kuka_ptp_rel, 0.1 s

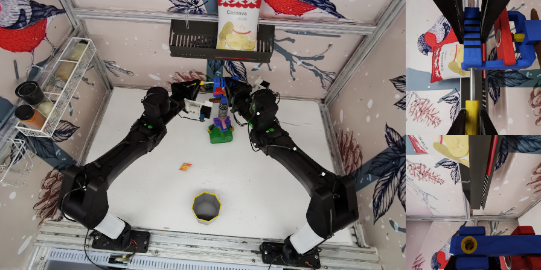R joints 29 97 78 21 -6 89, 475 -33 364, 83 55 1, 2 -1 -100, 20. L joints -23 91 70 21 11 89, 461 69 364, 83 -56 -1, -1 -1 -100, 13. Camera -92 14 935, 53 3 -85, 8 -100 1

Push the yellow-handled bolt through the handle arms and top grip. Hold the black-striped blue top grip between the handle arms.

R: PTP_REL {A1 0.01, A2 0.02, A3 0.07, A4 -0.05, A5 0.02, A6 -0.01}
R: GRIP(0.0)
L: PTP_REL {A1 -0.35, A2 0.25, A3 0.27, A4 0.00, A5 -0.34, A6 0.01}
L: GRIP(0.0)
